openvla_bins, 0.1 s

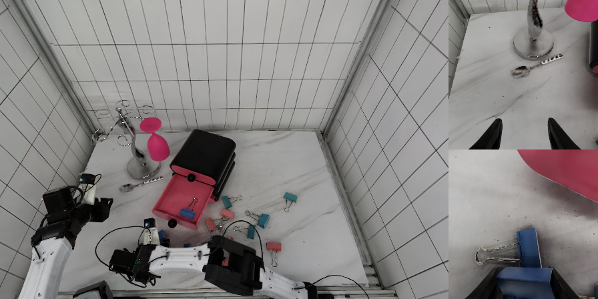R -230 334 866, -8 0 100, 99 -15 8, 53. L -410 174 830, 6 -15 99, 100 5 -5, 51. Camera 901, 0 -65 -76

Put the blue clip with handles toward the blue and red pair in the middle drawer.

130 117 111 125 128 126 31 128 128 128 128 128 128 145
